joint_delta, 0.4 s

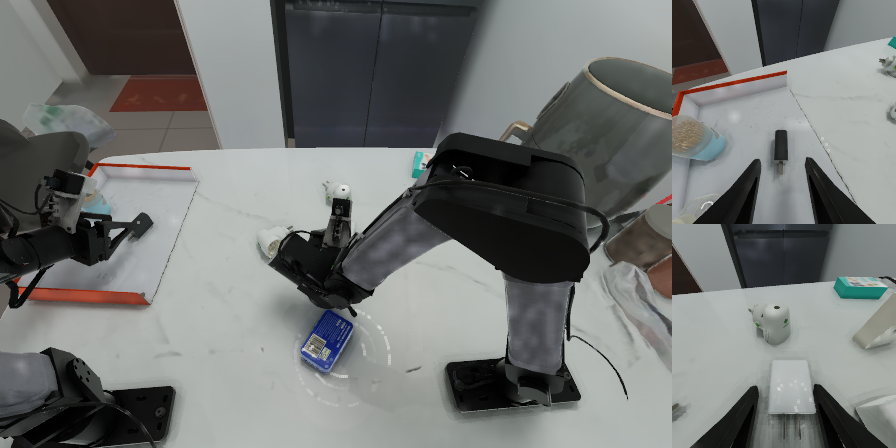R joints 62 116 49 7 63 57, 297 -66 22, 88 -23 -42, -24 -97 2, 58. L joints 30 81 25 10 47 37, 312 358 72, 77 -39 -51, -44 -90 2, 49. Camera -84 -2 563, 60 -8 -79, -9 -100 4

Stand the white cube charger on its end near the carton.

R491500490515486489478 L500500500500497500499
